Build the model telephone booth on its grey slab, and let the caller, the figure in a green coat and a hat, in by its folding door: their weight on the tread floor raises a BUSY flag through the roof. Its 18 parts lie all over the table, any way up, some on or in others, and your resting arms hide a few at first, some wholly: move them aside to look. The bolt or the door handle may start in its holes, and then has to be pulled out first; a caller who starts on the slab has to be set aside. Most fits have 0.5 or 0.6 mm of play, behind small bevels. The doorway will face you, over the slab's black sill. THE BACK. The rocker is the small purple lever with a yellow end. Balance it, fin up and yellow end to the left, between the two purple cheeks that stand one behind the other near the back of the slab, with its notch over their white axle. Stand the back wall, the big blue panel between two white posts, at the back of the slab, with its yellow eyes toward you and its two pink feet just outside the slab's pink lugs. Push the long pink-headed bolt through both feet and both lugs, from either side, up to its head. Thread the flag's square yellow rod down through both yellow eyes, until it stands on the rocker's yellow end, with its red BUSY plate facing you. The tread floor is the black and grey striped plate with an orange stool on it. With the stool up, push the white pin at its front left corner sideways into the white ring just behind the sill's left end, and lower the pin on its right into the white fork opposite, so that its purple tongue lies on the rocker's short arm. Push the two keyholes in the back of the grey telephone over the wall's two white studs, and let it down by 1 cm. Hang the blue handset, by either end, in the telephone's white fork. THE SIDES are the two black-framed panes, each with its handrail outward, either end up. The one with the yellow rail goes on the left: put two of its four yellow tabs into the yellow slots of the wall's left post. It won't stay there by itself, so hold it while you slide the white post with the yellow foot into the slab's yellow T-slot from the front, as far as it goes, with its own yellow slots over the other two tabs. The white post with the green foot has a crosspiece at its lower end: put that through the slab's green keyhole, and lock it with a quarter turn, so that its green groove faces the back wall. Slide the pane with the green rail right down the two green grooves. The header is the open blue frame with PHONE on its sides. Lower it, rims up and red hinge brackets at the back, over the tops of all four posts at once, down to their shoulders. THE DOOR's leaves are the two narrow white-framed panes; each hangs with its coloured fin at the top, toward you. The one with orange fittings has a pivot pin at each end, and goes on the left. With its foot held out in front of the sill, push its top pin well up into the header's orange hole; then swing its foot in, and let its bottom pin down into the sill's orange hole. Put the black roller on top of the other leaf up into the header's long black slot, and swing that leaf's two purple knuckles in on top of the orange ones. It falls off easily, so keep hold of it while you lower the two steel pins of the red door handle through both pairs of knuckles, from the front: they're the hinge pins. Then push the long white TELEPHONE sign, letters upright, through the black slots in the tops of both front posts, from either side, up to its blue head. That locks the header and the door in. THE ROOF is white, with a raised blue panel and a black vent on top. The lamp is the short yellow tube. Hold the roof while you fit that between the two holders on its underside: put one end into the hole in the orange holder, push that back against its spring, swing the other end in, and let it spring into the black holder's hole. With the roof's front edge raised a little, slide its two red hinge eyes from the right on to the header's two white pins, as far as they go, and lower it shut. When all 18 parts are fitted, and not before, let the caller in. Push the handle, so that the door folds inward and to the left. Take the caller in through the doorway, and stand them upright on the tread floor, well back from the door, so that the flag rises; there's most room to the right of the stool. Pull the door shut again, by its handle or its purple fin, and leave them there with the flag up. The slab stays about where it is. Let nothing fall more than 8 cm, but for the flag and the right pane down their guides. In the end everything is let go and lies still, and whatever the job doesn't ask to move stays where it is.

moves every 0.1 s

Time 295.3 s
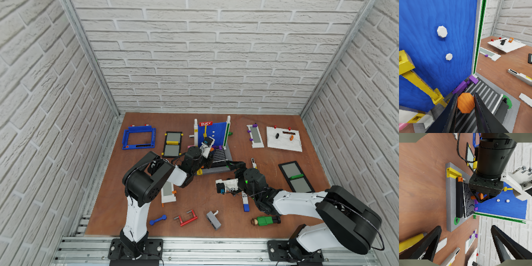C551 R536699360452547574491413549087 L519703390555533577581501441026

L499498501
L499497501
L499497501
L499497501
L499497501
L499498501
L498498501
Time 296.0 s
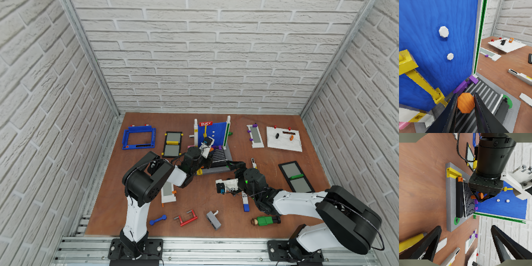C551 R536699360452547574491413549087 L519703390555532577581501442026

L498498501
L499498500
L500498500
L500499500
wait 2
L500499499
L498499499
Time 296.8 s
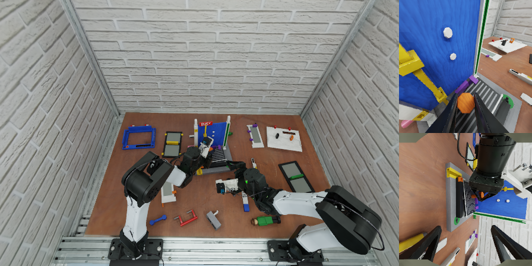C551 R536699360452547574491413549087 L518703390555532577581502442026

hold
hold
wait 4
L500503499499500502490
L500506499497500504490
L500507499497500504490
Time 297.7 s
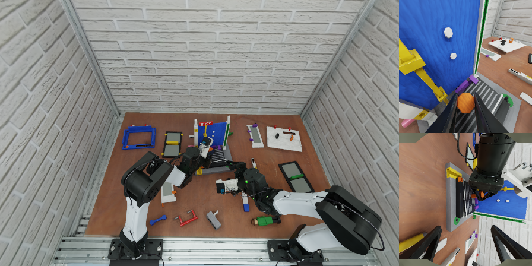C551 R536699360452547574491413549087 L518703390555532577581502441026

L501507499497499505490
L502508499496499506490
L502508498496499507490
L501509499496499508490
L500509500496499508490
